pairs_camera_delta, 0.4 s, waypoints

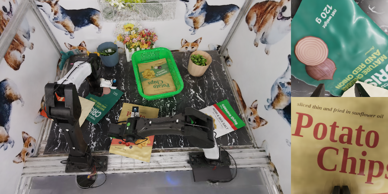R -52 166 843, 1 5 100, 100 4 -2, 6. L -263 -28 927, 0 50 87, 11 86 -50, 40. Camera 868, 0 -51 -86

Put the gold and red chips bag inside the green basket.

R: position x=+66 y=-56 z=-77 rotation rx=+2.0 ry=-4.2 rz=-7.9 grip=-4 | L: position x=+0 y=+0 z=+0 rotation rx=+0.0 ry=+0.0 rz=+0.1 grip=+1
